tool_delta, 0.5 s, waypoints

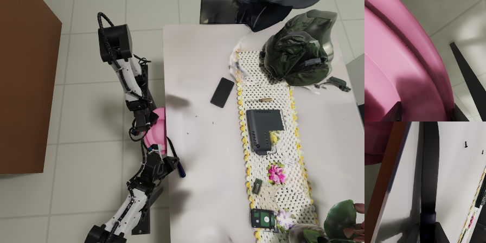R -30 876 38, 61 68 42, 58 -74 34, 17. L -169 945 250, 11 99 -6, -83 12 54, 51. Camera 897, 0 97 25, 100 0 0

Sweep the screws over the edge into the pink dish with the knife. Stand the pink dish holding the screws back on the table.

R479648586484529500483 L501499500499500499462
